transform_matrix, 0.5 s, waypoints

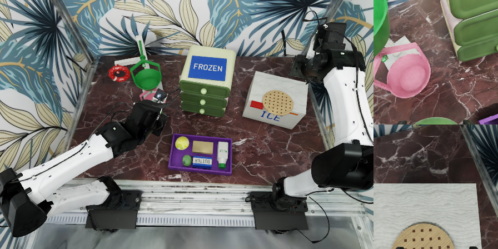R 388 -369 287, 61 -19 -77, -30 -95 -1, 50. L 272 138 199, 78 -17 -61, -38 -89 -24, 42. Camera -127 11 844, 48 3 -88, 1 -100 -2
right matrix: 0.736 -0.303 0.605 0.388 -0.239 -0.953 -0.186 -0.369 0.633 -0.008 -0.774 0.287; gripper: 0.050
left matrix: 0.502 -0.382 0.776 0.272 -0.420 -0.892 -0.167 0.138 0.756 -0.242 -0.608 0.199; gripper: 0.042

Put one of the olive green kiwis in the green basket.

right matrix: 0.735 -0.306 0.605 0.389 -0.240 -0.952 -0.189 -0.368 0.634 -0.006 -0.774 0.287
left matrix: 0.373 0.152 0.915 0.319 0.022 -0.988 0.155 0.164 0.928 -0.037 -0.371 0.256; gripper: 0.040
